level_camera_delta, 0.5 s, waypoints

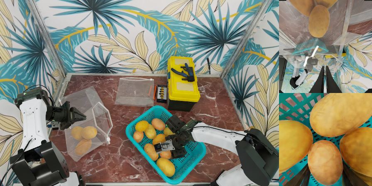R 182 845 300, -22 97 -6, -23 1 97, 64. L -230 642 373, 67 69 27, -28 -11 95, 4. Camera 875, 2 78 63, 100 -3 0

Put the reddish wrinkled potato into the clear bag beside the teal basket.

R512358506500499501477 L501500498499500500496
